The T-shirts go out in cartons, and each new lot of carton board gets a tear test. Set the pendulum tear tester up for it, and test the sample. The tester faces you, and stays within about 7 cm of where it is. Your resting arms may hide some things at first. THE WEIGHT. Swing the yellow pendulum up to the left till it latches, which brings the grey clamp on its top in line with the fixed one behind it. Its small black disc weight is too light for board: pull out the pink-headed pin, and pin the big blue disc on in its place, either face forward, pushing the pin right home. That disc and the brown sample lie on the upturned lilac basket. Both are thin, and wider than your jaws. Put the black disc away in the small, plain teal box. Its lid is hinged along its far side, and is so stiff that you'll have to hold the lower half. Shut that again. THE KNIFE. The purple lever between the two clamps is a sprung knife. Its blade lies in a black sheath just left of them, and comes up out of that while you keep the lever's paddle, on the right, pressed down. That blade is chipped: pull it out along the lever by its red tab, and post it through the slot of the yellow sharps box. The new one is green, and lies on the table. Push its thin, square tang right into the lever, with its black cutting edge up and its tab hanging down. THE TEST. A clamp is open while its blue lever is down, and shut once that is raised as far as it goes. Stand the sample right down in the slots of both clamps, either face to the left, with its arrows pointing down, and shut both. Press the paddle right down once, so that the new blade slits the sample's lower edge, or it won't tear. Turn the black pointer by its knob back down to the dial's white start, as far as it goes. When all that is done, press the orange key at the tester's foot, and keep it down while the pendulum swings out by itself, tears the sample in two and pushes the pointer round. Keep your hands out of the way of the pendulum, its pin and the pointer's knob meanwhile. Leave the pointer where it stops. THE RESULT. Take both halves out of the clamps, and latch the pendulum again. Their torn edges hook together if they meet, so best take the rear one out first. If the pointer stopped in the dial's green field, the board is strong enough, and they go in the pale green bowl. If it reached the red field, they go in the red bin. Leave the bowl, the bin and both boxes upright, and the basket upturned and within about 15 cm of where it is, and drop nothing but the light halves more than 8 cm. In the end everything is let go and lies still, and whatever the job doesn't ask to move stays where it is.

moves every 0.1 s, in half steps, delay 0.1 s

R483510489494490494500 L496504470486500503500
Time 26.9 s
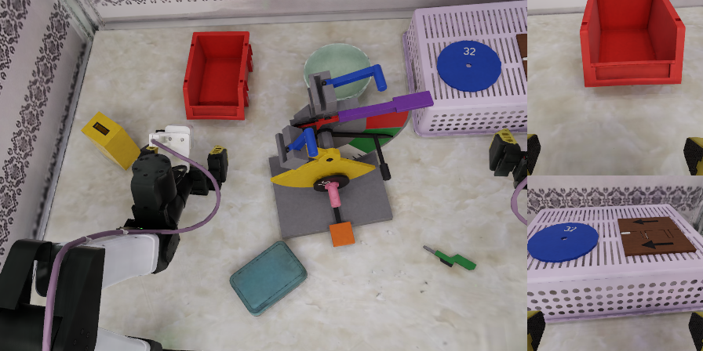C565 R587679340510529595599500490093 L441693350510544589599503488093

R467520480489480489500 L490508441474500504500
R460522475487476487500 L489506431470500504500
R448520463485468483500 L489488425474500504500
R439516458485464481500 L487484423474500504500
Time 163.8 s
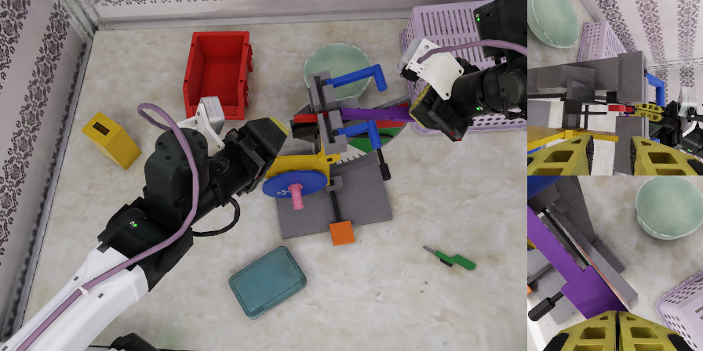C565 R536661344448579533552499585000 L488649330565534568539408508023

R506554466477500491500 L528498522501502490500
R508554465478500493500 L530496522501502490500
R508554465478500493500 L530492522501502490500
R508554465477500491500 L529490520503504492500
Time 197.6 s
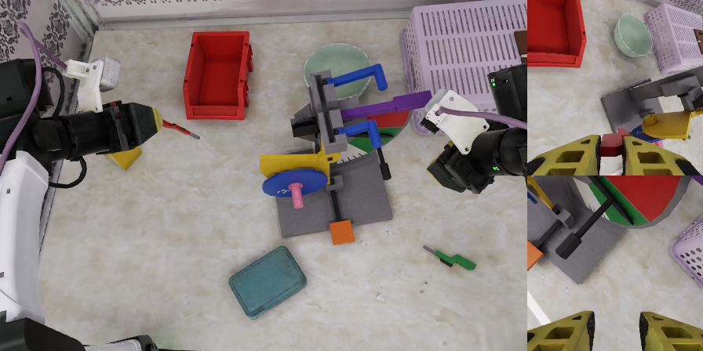C565 R544668325463585537567496574029 L440651339561562550579445473013

R515532461499500488500 L465520516498508526490
R517534461497496486500 L467522514498508526490
R517540457495492482500 L465522512498510528490
R519552449491488481500 L459522519500510530490
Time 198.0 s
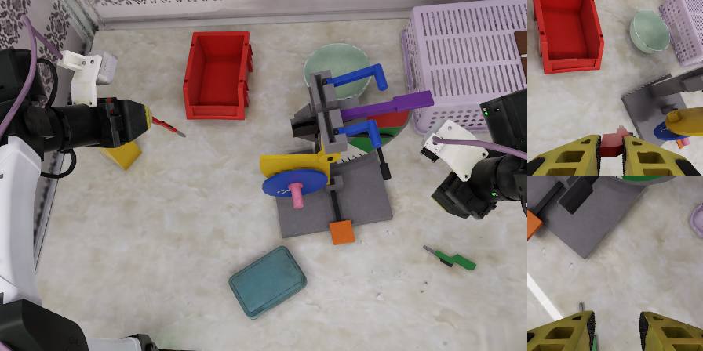C565 R547676318469590531566497575029 L435652342555567550584456467013

R515542457493488482500 L465520514498508524490
R519546457493488480500 L465522514498508526490
R519552457493488478500 L461522517500510530490
R521562453490486477500 L457522521500512532490
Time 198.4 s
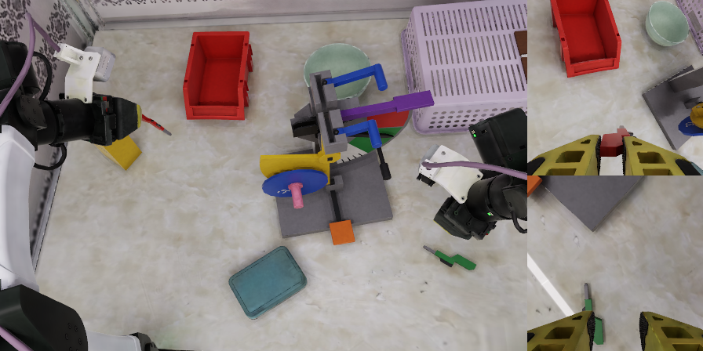C565 R549685311475594523562497578029 L430653344548572550587469461013

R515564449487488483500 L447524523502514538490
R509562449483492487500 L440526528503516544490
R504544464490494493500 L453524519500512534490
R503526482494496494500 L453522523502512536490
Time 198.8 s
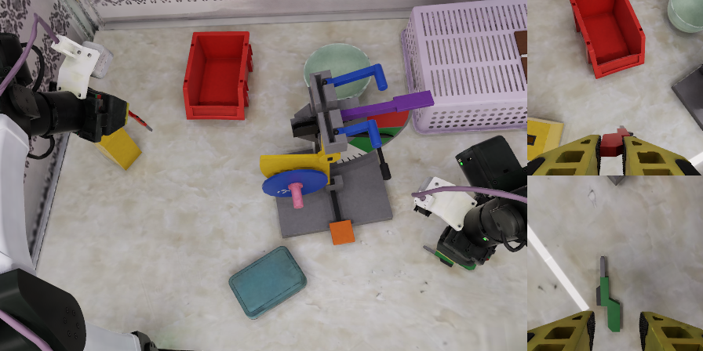C565 R550695302482597513558500581029 L423654348539577551588486454013

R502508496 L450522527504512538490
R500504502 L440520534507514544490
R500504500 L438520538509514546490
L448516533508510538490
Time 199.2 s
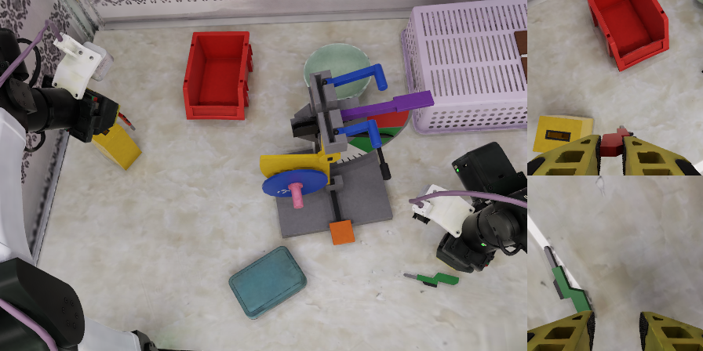C565 R550697301482598511558501582029 L417656350529581551585503447013

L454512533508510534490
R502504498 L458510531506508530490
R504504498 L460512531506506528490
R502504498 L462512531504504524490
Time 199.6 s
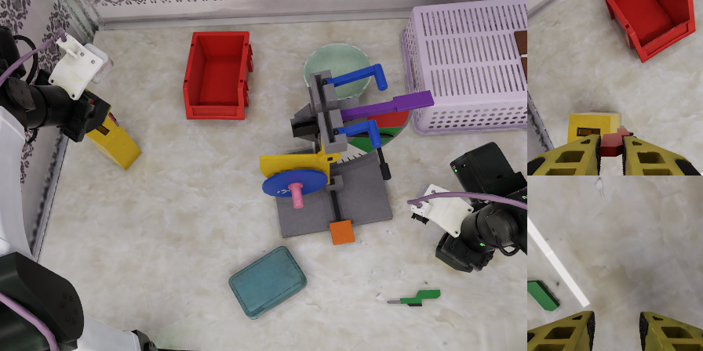C565 R550697301483598512557500582029 L412657352521582553580518442013

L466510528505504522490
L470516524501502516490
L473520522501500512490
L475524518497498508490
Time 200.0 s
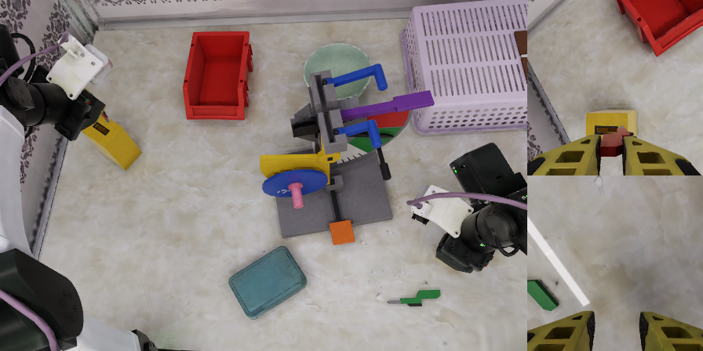C565 R551697301483598511557500582029 L409657354516582555576526440013

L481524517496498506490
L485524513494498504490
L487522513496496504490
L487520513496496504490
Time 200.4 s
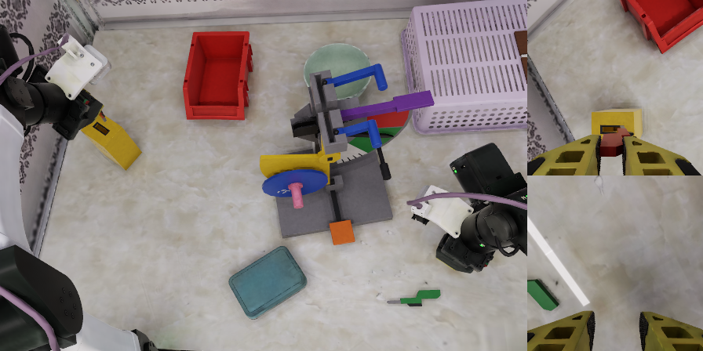C565 R551697301483598511557500582029 L408658355515582555574528439013

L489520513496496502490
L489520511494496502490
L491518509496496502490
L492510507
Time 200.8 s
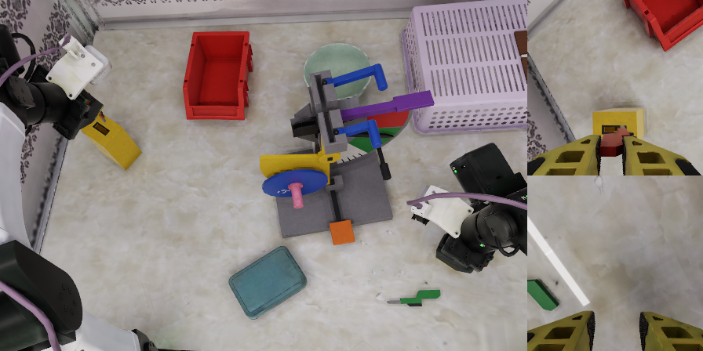C565 R551697301483598511557500582029 L407661356513583554575527439013

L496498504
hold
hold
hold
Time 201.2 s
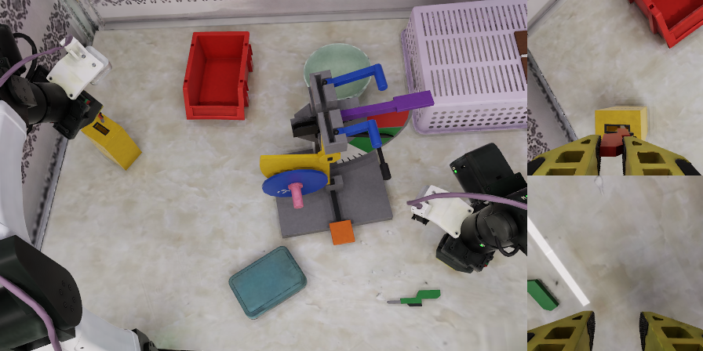C565 R551697301483598511557500582029 L406661356512583554575529440013

hold
R489500483500484500500 L494500502500494498490
R478500467498468500500 L484500503502488500490
R467498456498456500500 L484504503502488500490
R463494452500452502500 L486508501502490500490
R461490450500452504500 L492514499500496498490
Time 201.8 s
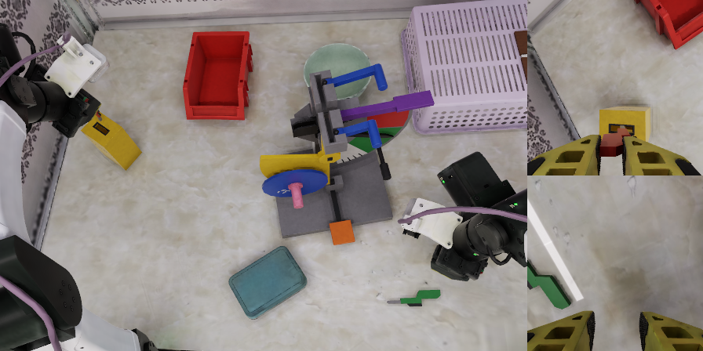C565 R547699297483598508544500590029 L405660357510582556577530443013

R463488448500454506500 L496518494
R463486450498456506500 L496518494
R469488452498462506500 L498518494
R475488458496468504500 L500518494
